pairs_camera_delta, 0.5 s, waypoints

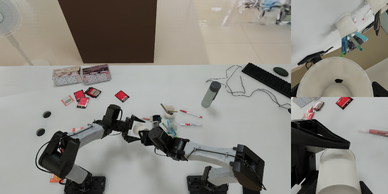R -4 186 884, -55 -17 82, 82 10 57, 55. L -26 179 912, 92 25 32, 27 -96 -2, 94. Camera 976, 0 -57 -82

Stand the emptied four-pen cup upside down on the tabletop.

R: grip=-2 | L: position x=-55 y=-13 z=-19 rotation rx=-0.5 ry=+0.0 rz=+0.3 grip=+1
